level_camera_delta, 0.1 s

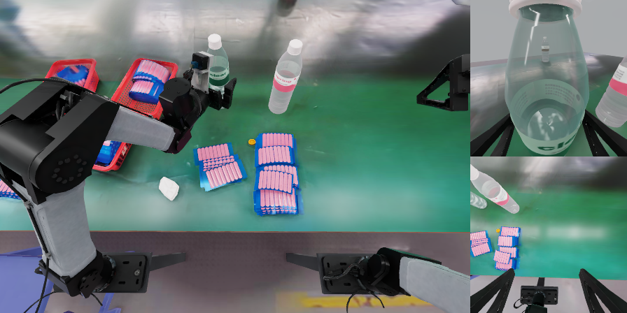R 344 249 214, -1 90 44, 100 0 2, 95. L -50 434 451, 47 7 88, 88 0 -47, 95. Camera 553, -1 91 41, 100 1 0

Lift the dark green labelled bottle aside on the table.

L499510500496499502500
